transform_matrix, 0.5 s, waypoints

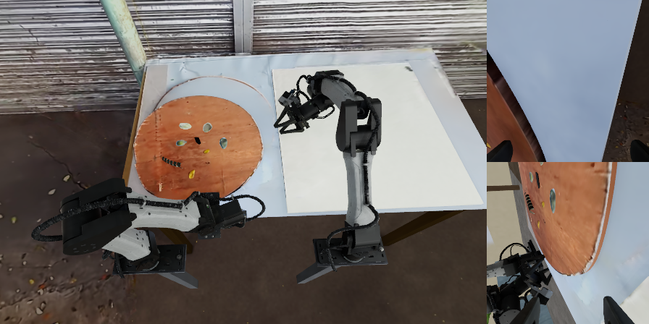R 411 -123 80, -26 83 -50, 12 -48 -87, 51. L 141 127 0, 48 7 -87, -88 0 -48, 94. Camera -151 24 860, 48 -1 -88, -4 -100 0
right matrix: 0.959 0.123 -0.256 0.411 0.283 -0.480 0.830 -0.123 -0.021 -0.868 -0.495 0.080; gripper: 0.051
left matrix: 0.030 -0.877 0.480 0.141 -0.998 0.003 0.067 0.127 -0.061 -0.481 -0.875 0.000; gripper: 0.094

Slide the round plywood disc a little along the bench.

right matrix: 0.954 0.139 -0.266 0.410 0.300 -0.481 0.824 -0.120 -0.014 -0.866 -0.500 0.077; gripper: 0.050
left matrix: 0.015 -0.920 0.391 0.123 -0.995 0.023 0.092 0.136 -0.094 -0.391 -0.916 -0.023
